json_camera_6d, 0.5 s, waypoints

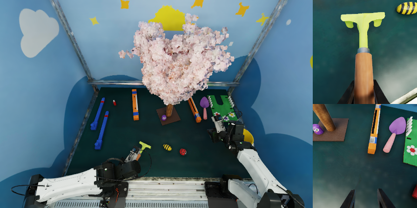R 329 158 843, -25 -14 96, 95 -24 21, 33. L -119 319 777, 27 4 96, 89 37 -26, 22. Camera 870, 1 -64 -77
{"right": {"position": [0.329, 0.158, 0.843], "rotation": [-0.204, -0.959, -0.197, 0.946, -0.245, 0.210], "gripper": 0.033}, "left": {"position": [-0.119, 0.319, 0.777], "rotation": [0.365, -0.929, -0.067, 0.891, 0.369, -0.263], "gripper": 0.022}}

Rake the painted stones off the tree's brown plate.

{"right": {"position": [0.329, 0.158, 0.843], "rotation": [-0.204, -0.959, -0.198, 0.947, -0.245, 0.210], "gripper": 0.033}, "left": {"position": [-0.109, 0.274, 0.733], "rotation": [0.367, -0.928, -0.073, 0.880, 0.371, -0.295], "gripper": 0.000}}
